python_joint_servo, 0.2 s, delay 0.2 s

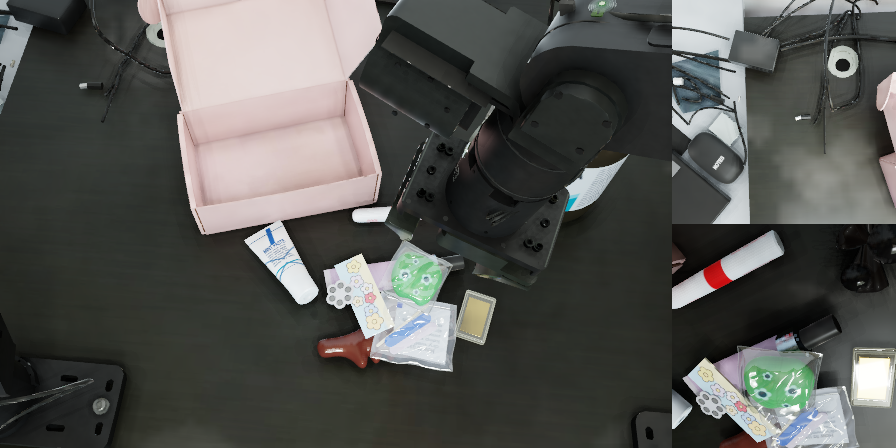R joints 64 87 63 -57 -1 82, 128 -45 96, 6 16 -99, -31 -93 -17, 60. L joints 12 77 97 -84 6 11, 274 351 298, 46 -1 -89, 0 -100 1, 92. Camera -98 19 556, 46 4 -89, 9 -100 0
right.servo_j([1.114, 1.515, 1.107, -0.992, -0.011, 1.437])
right.gripper.move(0.060)
left.servo_j([0.212, 1.339, 1.698, -1.460, 0.107, 0.186])
left.gripper.move(0.092)

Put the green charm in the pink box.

right.servo_j([1.117, 1.552, 1.081, -0.943, -0.025, 1.450])
